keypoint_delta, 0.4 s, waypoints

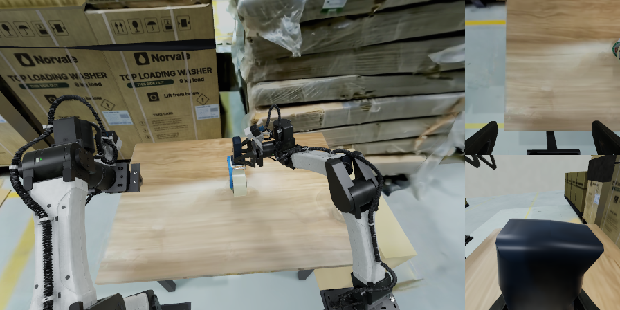R 4 633 549, -99 9 -13, -12 7 99, 47. L -297 503 344, -2 88 47, 100 -1 7, 94. Camera 813, -1 76 65, 100 1 0

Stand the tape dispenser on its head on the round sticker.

R501530507494505547506502463 L500500500
